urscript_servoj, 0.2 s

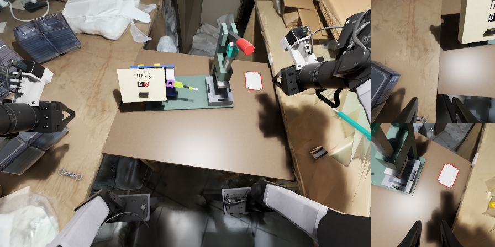R joints -19 75 75 -55 -15 -34, 328 -294 232, 60 9 -79, 30 -95 12, 27. L joints 32 65 71 -69 21 35, 242 319 227, 53 -7 -85, -13 -99 0, 45. Camera 32 10 599, 41 -4 -91, -6 -100 1
servoj([-0.3350, 1.3020, 1.3051, -0.9639, -0.2704, -0.5990]) # right
rq_move(181) # right
servoj([0.5617, 1.1399, 1.2449, -1.2119, 0.3585, 0.6179]) # left
rq_move(130) # left

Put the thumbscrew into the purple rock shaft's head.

servoj([-0.3998, 1.3931, 1.3767, -0.9293, -0.3049, -0.5790]) # right
rq_move(180) # right
